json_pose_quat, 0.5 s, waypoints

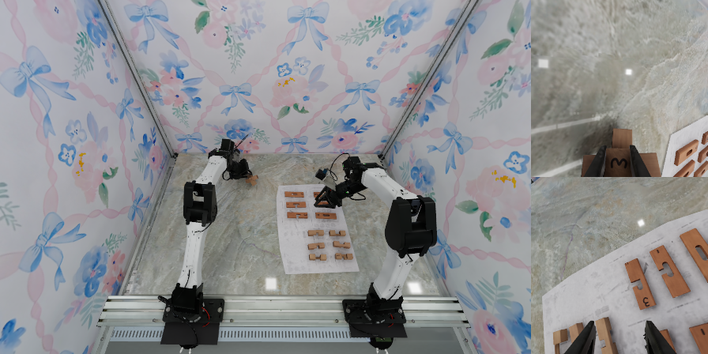R 359 -143 133, -3 75 -66, 88 -29 -37, 40. L 574 148 43, 29 -56 -78, 7 -80 60, 18. Camera -123 67 879, 63 0 -78, 0 -100 1
{"right": {"position": [0.359, -0.143, 0.133], "rotation": [0.360, -0.778, -0.475, -0.197], "gripper": 0.040}, "left": {"position": [0.574, 0.148, 0.043], "rotation": [0.309, 0.939, 0.080, 0.129], "gripper": 0.018}}

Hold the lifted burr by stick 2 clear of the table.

{"right": {"position": [0.409, -0.077, 0.183], "rotation": [0.564, -0.818, -0.113, 0.025], "gripper": 0.042}, "left": {"position": [0.567, 0.143, 0.104], "rotation": [0.310, 0.933, 0.050, 0.174], "gripper": 0.005}}
